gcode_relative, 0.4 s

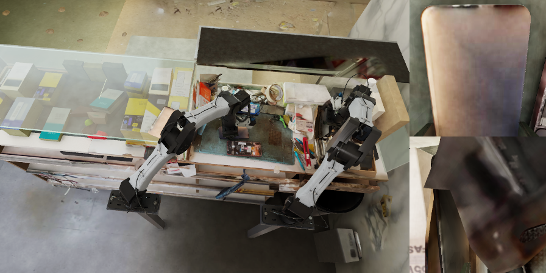R 424 -502 65, 25 6 -97, -10 -99 -9, 14. L 358 -65 19, 1 -15 -99, -99 -13 1, 67. Camera -182 26 982, 46 2 -89, 9 -100 2

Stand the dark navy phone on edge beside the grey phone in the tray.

T1 G91 G1 X-1.1 Y-2.5 Z19.9 A0.1 B0.1 C0.1 S13.3
T2 G91 G1 X-1.1 Y-7.7 Z40.4 A-0.7 B-8.4 C-2.0 S26.5
